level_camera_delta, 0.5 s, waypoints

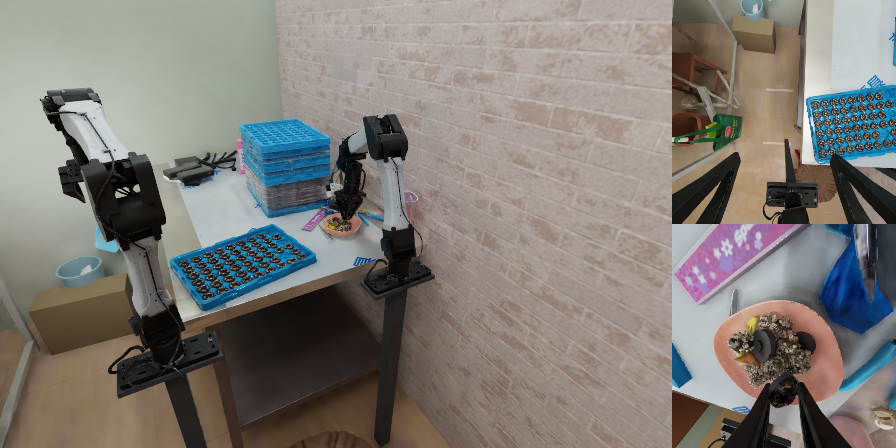R 40 597 1160, -12 98 -14, 73 18 66, 30. L -535 339 776, -22 88 41, 87 -1 50, 95. Camera 652, 0 48 88, 100 0 0

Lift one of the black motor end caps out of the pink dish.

R501477497501500500493
